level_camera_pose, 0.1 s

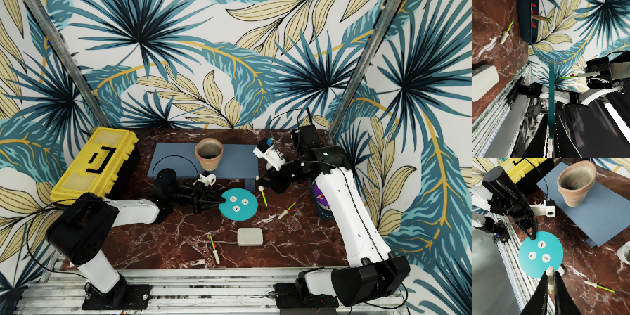R 89 591 378, -65 73 20, 56 29 77, 10. L -34 684 359, 99 1 -15, 4 -98 18, 6. Camera 882, 2 78 62, 100 -2 0
R522648345435573520556529577010 L492671340599501485504402518006

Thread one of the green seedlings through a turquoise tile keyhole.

R515639344419552527545526586000 L492671340599501485504402518000
